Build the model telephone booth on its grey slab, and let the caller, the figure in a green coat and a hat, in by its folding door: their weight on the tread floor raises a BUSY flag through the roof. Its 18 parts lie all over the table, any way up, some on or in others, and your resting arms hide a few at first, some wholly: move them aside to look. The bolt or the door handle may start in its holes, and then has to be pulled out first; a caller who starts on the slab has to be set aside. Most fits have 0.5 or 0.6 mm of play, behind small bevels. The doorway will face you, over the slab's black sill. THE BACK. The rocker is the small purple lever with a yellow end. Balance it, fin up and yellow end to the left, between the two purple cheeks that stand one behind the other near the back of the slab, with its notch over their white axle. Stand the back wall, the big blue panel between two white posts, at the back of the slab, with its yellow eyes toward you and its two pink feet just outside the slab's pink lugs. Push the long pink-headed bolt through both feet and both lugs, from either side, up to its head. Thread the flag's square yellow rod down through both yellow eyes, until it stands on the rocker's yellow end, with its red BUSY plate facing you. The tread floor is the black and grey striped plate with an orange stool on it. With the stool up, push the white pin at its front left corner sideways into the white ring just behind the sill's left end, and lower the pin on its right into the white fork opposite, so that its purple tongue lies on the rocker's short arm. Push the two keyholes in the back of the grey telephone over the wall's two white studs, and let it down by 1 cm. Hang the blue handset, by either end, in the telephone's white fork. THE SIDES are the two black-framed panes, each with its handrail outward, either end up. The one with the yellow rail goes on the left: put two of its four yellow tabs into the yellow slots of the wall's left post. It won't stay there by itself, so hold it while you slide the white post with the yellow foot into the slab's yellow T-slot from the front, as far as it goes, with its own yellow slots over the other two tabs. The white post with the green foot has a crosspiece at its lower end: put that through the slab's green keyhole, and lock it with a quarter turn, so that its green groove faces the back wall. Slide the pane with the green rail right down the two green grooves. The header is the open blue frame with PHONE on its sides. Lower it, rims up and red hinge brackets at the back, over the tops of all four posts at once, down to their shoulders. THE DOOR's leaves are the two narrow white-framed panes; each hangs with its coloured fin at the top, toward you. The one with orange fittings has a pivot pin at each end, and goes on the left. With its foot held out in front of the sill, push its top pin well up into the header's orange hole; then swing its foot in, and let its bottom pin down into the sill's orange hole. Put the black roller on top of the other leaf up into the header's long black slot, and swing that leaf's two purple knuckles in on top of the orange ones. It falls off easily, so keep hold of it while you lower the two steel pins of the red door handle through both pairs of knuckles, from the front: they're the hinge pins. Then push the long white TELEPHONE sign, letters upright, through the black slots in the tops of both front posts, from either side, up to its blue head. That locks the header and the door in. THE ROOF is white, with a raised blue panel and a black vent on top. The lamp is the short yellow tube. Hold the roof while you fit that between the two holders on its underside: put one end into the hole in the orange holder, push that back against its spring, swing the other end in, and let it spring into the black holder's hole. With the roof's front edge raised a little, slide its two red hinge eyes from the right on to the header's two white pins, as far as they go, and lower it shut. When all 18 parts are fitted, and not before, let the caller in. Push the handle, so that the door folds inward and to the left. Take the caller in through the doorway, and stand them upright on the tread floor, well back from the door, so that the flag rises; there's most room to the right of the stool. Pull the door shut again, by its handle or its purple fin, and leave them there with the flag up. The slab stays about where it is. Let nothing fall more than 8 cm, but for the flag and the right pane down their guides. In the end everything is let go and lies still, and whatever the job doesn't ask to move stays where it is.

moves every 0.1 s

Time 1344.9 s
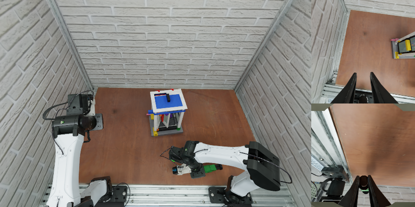C551 R560708310537593500489504599018 L435653347493583555599499515028

hold
R498491498498502502490
R498481496496504504490
R493483499495509510490
R489490501494512515490
R489497504493514517490
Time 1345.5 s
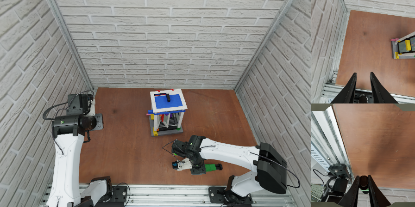C551 R559703311528596496496505600018 L435653347493583555599499515028

R487500506493515519490
R484499509495515522490
R482499511496514523490
R482498513497513524490
R482497515498513524490
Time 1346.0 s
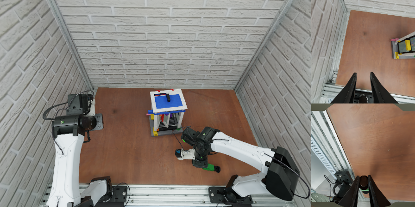C551 R558700316502599487519512597018 L435653347493583555599499515028

R481495518500512525490
R481493519501512525490
R480491522503511526490
R480489524504511526490
R480487528506510527490
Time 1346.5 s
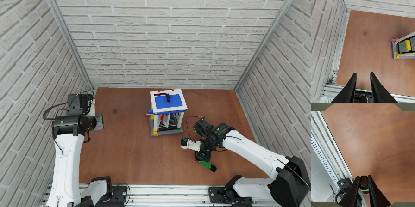C551 R557696323477597491535517592018 L435653347493583555599499515028

R480484531507509528490
R481482535510509528490
R481479539513508529490
R481478544516507529490
R481477549518507530490
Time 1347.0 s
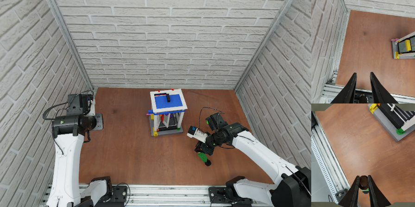C551 R558691332456590503546520587018 L435653347493583555599499515028

R482477554520506529490
R483475557522505529490
R486471559524504529490
R489469560525504528490
R488474548522501523490
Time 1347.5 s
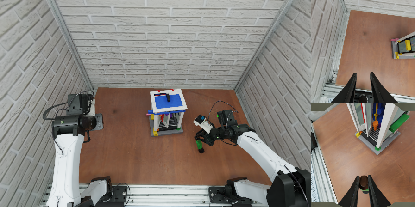C551 R559687350437573526554517582018 L435653347493583555599499515028

R493473546522500522490
R498472546524501522490
R499474540521500519490
R502473538522500518490
R505471537523499518490
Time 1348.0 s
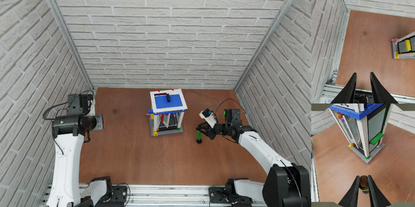C551 R563684361430559541558514580018 L435653347493583555599499515028

R511473535523500517490
R512474532523500515490
R509473526523498513490
R507473522522496512490
R506474519521496510490
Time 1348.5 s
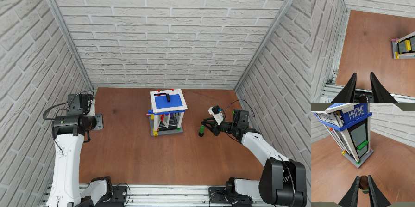C551 R571683369429546553564511576018 L435653347493583555599499515028

R506476517520496509490
R503480515519496507490
R501482514518496505490
R498490512517495504490
R496495511517495503490
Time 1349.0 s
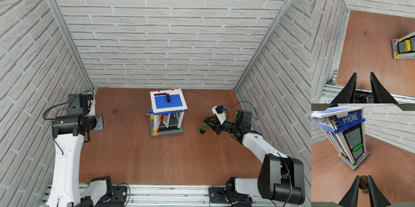C551 R575684372429540557565508575018 L435653347493583555599499515028

R495495509516494503490
R494494508514494503490
R494490507514495504490
R494490506513495504490
R494492504511494504490
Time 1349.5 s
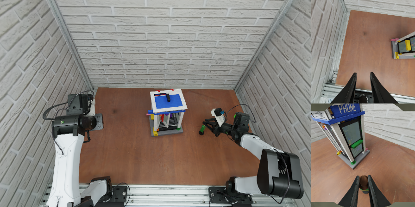C551 R575689372429540557565509575018 L435653347493583555599499515028

R494491505511494504490
R494491505511494504490
R494492504511494504490
R494491504511495504490
R494488505512495503490
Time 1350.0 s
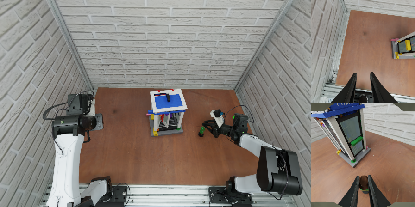C551 R575692371428541556565512575018 L435653347493583555599499515028

R494485506513495503490
R494484507513495503490
R494484507513495503490
R494484506513495503490
R495484506512495503490
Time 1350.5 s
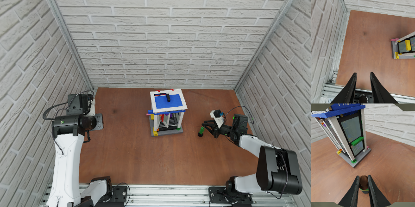C551 R574692371427540556564511576018 L435653347493583555599499515028

R496484506512496502490
R497484507511497501490
R499487507509498500490
R500490507507499499490
R501493506505500499490
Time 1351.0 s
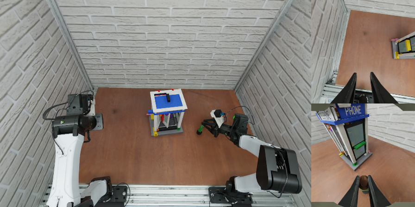C551 R573689372424534556561508579018 L435653347493583555599499515028

R501495505504501499490
R501496504503501499490
R501498503
hold
hold
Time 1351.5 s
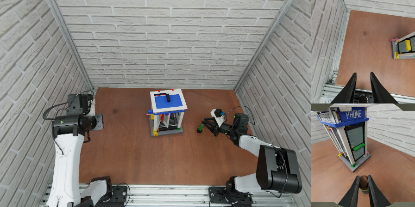C551 R573688373424532557561505579018 L435653347493583555599499515028

hold
R500504500499498499490
R499506499499496499490
R499507498499495500490
R499506499500494500490
R500505501500495500490
R500502502501496500490
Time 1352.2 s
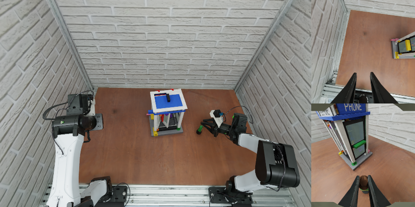C551 R573691373423534553559507581018 L435653347493583555599499515028

R500502501500496500490
R500503500500496500490
R500504501500497500490
R500505500
R500505499
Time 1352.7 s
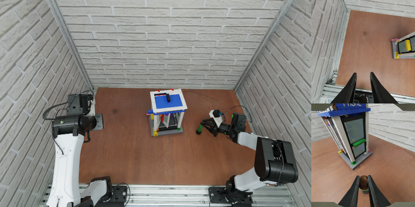C551 R573693374422534552557507582018 L435653347493583555599499515028

R500507498500498501490
R500507498
R501507498
R501507497
R501507497
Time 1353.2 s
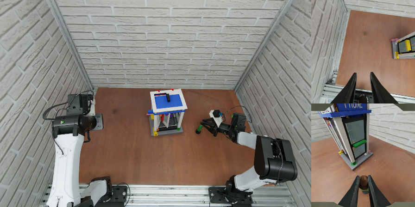C551 R573693374421532551556506583018 L435653347493583555599499515028

R501507497
R501507497
R501507497
R501507497
R501507497497500499490
R500500500500500500490
